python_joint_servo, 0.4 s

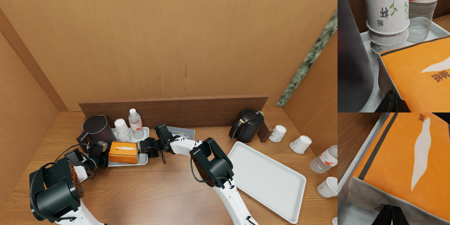R joints 37 141 98 -1 -46 -58, 401 190 52, -2 87 -49, 91 21 35, 0. L joints 32 109 43 24 52 36, 400 344 71, 81 -42 -41, -47 -88 0, 0. Camera -43 31 820, 69 0 -73, -2 -100 -2
right.servo_j([0.641, 2.461, 1.708, -0.020, -0.802, -1.012])
right.gripper.move(0.000)
left.servo_j([0.560, 1.902, 0.744, 0.413, 0.902, 0.633])
left.gripper.move(0.000)

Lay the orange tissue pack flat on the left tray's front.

right.servo_j([0.617, 2.471, 1.703, 0.007, -0.785, -1.029])
left.servo_j([0.579, 1.958, 0.747, 0.378, 0.960, 0.672])
